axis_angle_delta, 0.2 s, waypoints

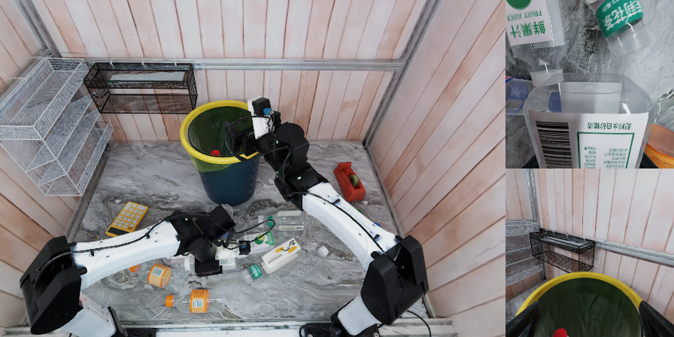R 434 -46 408, 84 53 7, 53 -85 5, 90. L 187 43 85, 10 -18 -98, -99 -8 -8, 58. Camera -119 -50 874, 64 -2 -77, -2 -100 1

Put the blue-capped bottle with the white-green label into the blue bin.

right position: -2.8 0.2 -2.9; rotation: -0.85 0.51 0.16 13.4; gripper: 9.0
left position: 1.5 0.9 5.2; rotation: -0.73 -0.37 0.58 10.2; gripper: 3.0
